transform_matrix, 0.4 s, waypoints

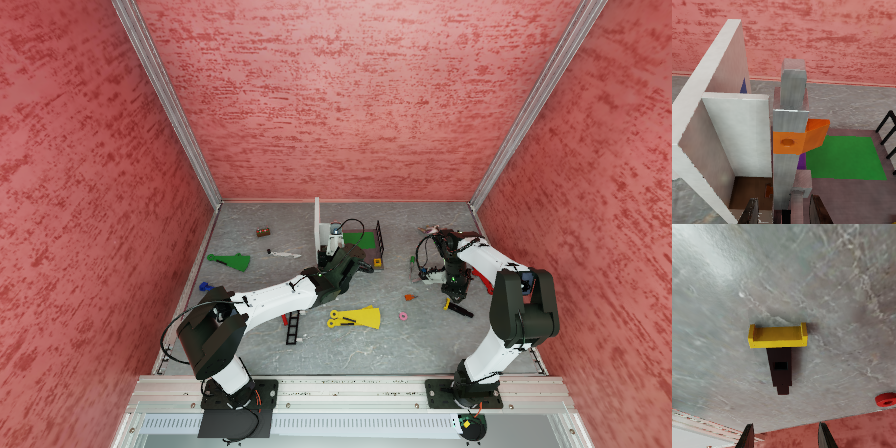R 261 -345 76, -17 -32 -93, 87 -50 2, 37. L 367 50 207, 93 4 -37, 4 -100 0, 28. Camera -126 56 892, 64 -1 -77, 0 -100 1
right matrix: 0.471 0.865 -0.171 0.261 0.803 -0.501 -0.324 -0.345 -0.366 0.015 -0.931 0.076; gripper: 0.037
left matrix: 0.372 0.039 0.928 0.367 0.015 -0.999 0.036 0.050 0.928 0.000 -0.372 0.207; gripper: 0.028

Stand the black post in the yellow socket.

right matrix: 0.457 0.873 -0.171 0.253 0.819 -0.488 -0.302 -0.351 -0.347 -0.002 -0.938 0.032
left matrix: 0.373 0.039 0.927 0.367 0.014 -0.999 0.037 0.050 0.928 -0.001 -0.373 0.207; gripper: 0.029
